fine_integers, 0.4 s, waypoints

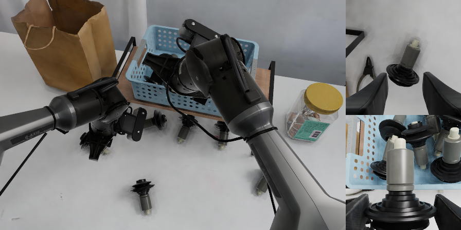R 402 23 282, 48 34 -81, -2 -92 -40, 65. L 335 195 111, 15 30 -94, -98 -5 -18, 37. Camera 22 -62 729, 55 13 -82, 24 -97 0
40248,2256,28212,-26595,1709,-6789,6491,33486,19492,11136,-20554,19102,1323,3671

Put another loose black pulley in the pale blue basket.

44122,3929,29004,-25918,-2515,-7650,2345,33141,20331,8696,-16759,22077,3333,3756
